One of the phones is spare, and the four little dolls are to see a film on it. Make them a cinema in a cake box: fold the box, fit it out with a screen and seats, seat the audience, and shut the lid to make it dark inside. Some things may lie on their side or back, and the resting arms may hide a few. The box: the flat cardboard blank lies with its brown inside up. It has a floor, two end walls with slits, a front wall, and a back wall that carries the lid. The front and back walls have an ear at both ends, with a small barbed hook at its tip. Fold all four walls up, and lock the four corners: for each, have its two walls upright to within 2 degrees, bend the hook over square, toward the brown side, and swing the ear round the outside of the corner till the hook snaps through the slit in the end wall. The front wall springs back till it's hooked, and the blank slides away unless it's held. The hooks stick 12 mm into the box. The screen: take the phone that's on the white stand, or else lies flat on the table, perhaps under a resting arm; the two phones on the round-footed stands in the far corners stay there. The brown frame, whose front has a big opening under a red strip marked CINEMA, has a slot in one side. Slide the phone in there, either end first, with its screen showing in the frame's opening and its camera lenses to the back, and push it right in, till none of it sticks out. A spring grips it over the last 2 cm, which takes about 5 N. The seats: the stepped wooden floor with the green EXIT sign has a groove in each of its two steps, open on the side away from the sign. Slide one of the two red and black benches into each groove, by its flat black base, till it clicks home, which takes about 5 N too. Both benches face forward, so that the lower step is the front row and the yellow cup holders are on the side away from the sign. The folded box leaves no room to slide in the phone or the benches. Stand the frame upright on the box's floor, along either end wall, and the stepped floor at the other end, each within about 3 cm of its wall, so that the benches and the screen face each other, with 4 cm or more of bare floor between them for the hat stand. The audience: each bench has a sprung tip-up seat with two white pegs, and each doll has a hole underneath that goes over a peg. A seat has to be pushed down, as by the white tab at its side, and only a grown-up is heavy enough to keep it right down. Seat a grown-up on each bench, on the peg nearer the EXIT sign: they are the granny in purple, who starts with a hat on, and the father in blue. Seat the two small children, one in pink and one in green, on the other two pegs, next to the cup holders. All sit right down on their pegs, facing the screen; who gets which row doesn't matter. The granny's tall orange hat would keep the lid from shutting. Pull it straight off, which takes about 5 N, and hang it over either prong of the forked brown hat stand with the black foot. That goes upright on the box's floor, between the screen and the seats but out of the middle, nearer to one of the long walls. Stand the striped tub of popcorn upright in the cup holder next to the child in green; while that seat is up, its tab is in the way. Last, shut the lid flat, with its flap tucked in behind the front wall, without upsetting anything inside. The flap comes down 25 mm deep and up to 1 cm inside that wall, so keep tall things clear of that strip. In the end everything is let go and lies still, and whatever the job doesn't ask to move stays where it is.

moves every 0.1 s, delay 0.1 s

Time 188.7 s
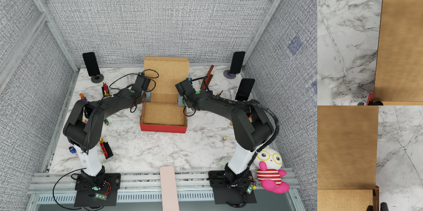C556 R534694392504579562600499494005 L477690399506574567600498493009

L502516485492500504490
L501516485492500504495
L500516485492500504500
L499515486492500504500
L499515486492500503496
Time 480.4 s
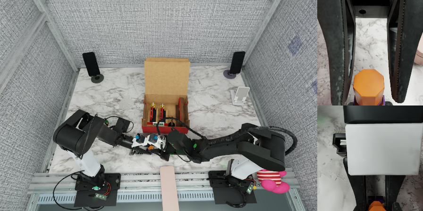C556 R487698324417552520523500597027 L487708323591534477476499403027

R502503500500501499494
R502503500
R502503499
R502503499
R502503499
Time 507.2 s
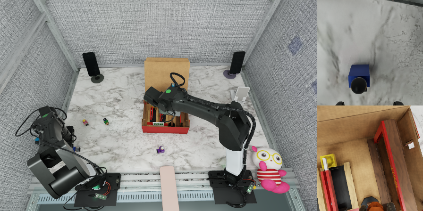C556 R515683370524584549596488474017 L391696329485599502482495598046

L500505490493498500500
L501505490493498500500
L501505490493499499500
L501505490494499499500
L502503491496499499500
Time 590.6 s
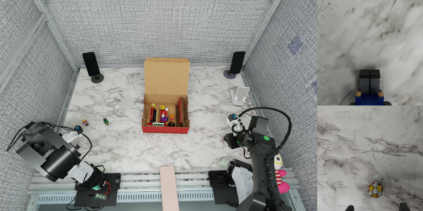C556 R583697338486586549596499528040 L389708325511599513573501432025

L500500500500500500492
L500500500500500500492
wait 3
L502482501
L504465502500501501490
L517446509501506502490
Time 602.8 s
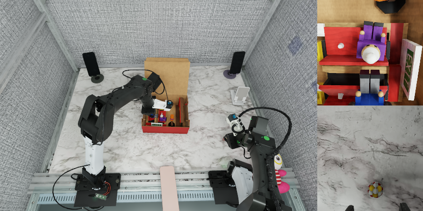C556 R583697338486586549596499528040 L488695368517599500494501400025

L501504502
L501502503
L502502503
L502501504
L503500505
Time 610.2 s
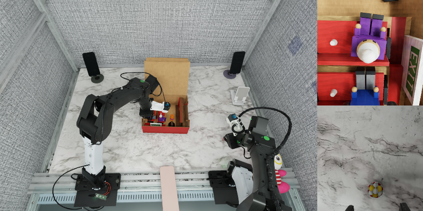C556 R583697338486586549596499528040 L486697368517599498495499400034

L499462498
L498475496
L497485496
L499488499502500498500
L501488502504500497500
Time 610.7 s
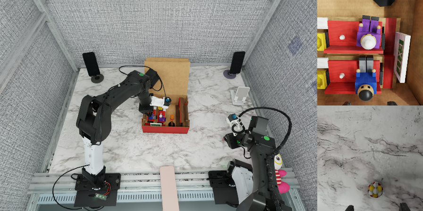C556 R583697338486586549596499528040 L485689367516599496495497400034

L502488503504500497500
L502489503504501497500
L502492502503501498500
L502497502
L502500502
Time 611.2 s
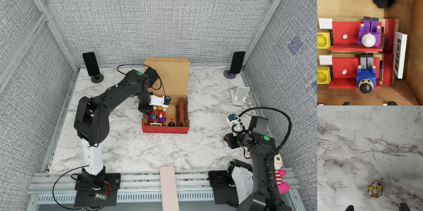C556 R583697338486586549596499528040 L485686367517598499495500400034

L502500502
L502501502
L501501501
hold
hold
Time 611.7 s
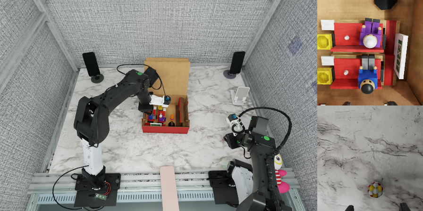C556 R583697338486586549596499528040 L486686368518598500494501400034

hold
hold
L488499499498491501508
L476497498496483501508
L466495497495476502506
L459493495494473503500
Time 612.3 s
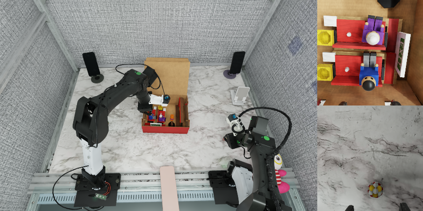C556 R583697338486586549596499528040 L483685368518598501501500400041

L459494493493472503500
L460496490492471504500
L459499489492471504500
L459500489492471504500
L458501489492470505500
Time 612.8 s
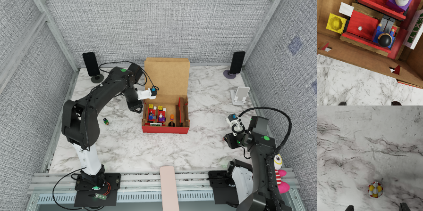C556 R583697338486586549596499528040 L470681368518598502533496406042

L458501490492470505500
L457502490492470505500
L457503489492471506500
L457504488492471506500
L457504488492471506500
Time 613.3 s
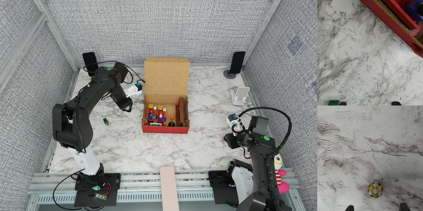C556 R583697338486586549596499528040 L455680368515599502566492426042

L457504488493471505500
L457504488493470505500
L458505488493471505500
L459505488493471505500
L459505488492471505500
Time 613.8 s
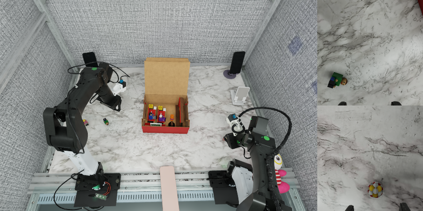C556 R583697338486586549596499528040 L442680368513599503586490450042

L459505487492471505500
L459505487493471505500
L460506487493471505500
L461509486493471505500
L462511486493471505500
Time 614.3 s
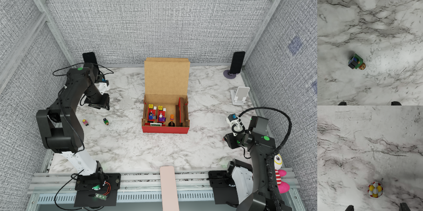C556 R583697338486586549596499528040 L427680368509600503599491487042

L463514487493471505500
L463515490494471505500
L464519491495470505500
L464523491495470504500
L465527491494470504500
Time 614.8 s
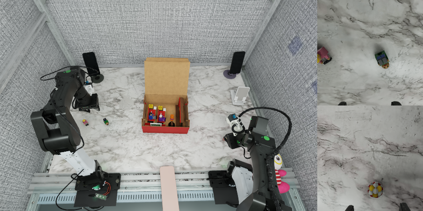C556 R583697338486586549596499528040 L415683366506600503598493518042

L465528493494470504500
L467530494494472504500
L471530493494475503500
L475527492494478503500
L482521493495484503500
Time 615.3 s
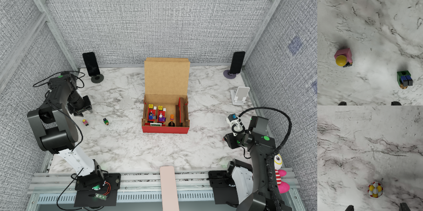C556 R583697338486586549596499528040 L405690366504600504588495548042

L485519493495487503500
L486519492494488502500
L486519491494488502500
L486520490493489502500
L487520490493489502500
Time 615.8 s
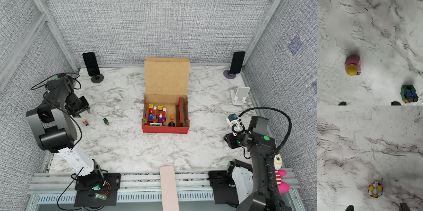C556 R583697338486586549596499528040 L401692367502600505580495559042

L487520490493490502500
L487519489493490502500
L489517489493492502500
L492515489493494501500
L494515489493495501500
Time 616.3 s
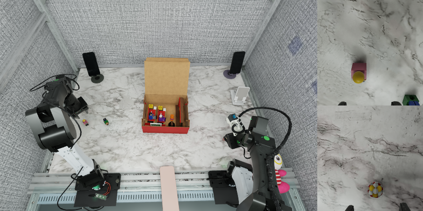C556 R583697338486586549596499528040 L398694367501600505575496566042

L495515489493496501500
L495514489493496501500
L495514489493497501500
L496512490494497501500
L497507493496498501500
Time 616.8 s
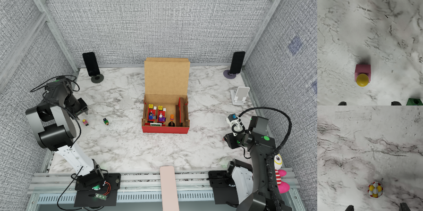C556 R583697338486586549596499528040 L397697366501600501573499568042

L498502497
hold
hold
hold
hold
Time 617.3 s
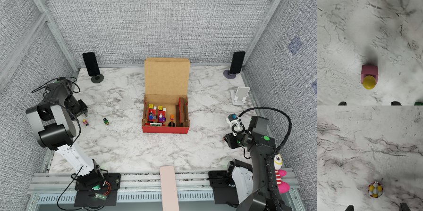C556 R583697338486586549596499528040 L397698365500600499573501569042

L500508500500502499500
L500514500500503500500
L500518500500505500500
L500515501501505500500
L499511504502505500500
L498509505502504501500
L499510504502504500500
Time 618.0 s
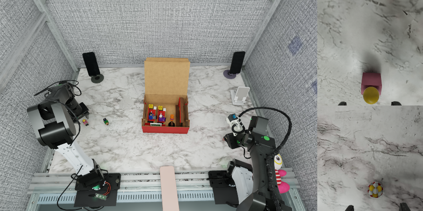C556 R583697338486586549596499528040 L396703364500600498574501567042

L500511502501504500500
L500510502501504500500
L500508502501503500500
L500507503501503500500
L500505502
